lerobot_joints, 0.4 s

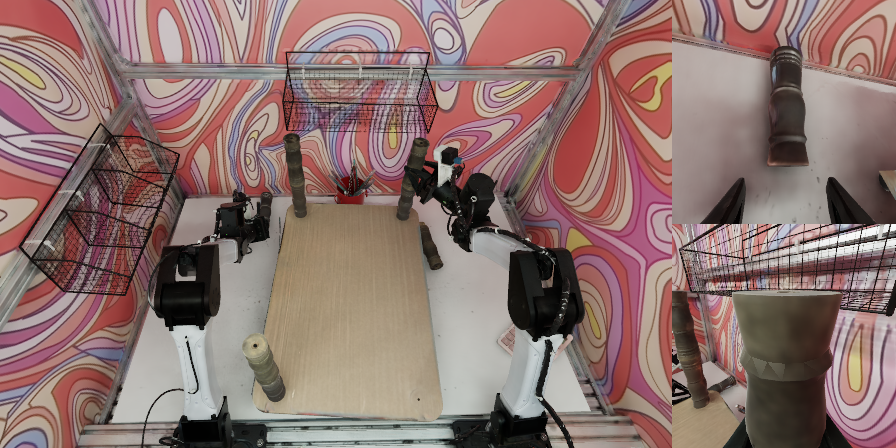R joints 5 117 79 47 -37 6, 565 -153 293, 74 66 13, 67 -75 -1, 36. L joints 1 125 77 12 9 -12, 572 286 52, 79 -15 -60, 2 -96 26, 55. Camera -112 61 894, 63 -2 -78, -2 -100 1
{"right_j1.pos": 5.1, "right_j2.pos": 117.0, "right_j3.pos": 79.3, "right_j4.pos": 46.7, "right_j5.pos": -36.7, "right_j6.pos": 6.1, "right_grip.pos": 40, "left_j1.pos": 0.6, "left_j2.pos": 125.4, "left_j3.pos": 76.9, "left_j4.pos": 11.9, "left_j5.pos": 9.2, "left_j6.pos": -11.9, "left_grip.pos": 61}

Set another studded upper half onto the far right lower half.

{"right_j1.pos": 13.9, "right_j2.pos": 113.5, "right_j3.pos": 74.0, "right_j4.pos": 46.6, "right_j5.pos": -3.5, "right_j6.pos": 2.2, "right_grip.pos": 36, "left_j1.pos": 0.6, "left_j2.pos": 125.4, "left_j3.pos": 76.9, "left_j4.pos": 11.9, "left_j5.pos": 9.2, "left_j6.pos": -11.9, "left_grip.pos": 62}
